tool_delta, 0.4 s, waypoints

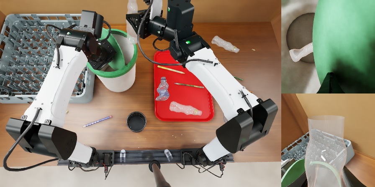R -30 419 414, -79 20 58, 61 36 71, 31. L -132 556 329, 15 92 35, 76 -33 55, 0. Camera 785, 0 95 31, 100 0 0

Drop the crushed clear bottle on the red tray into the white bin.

R466465531509503488469
